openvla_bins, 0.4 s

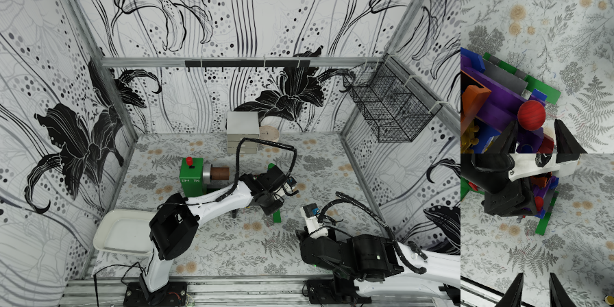R 225 243 688, -23 -7 97, 95 -24 21, 30. L 160 187 841, 41 37 83, 47 70 -54, 38. Camera 884, 0 -64 -77

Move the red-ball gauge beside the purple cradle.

128 128 128 128 128 128 78 128 128 129 128 128 129 100
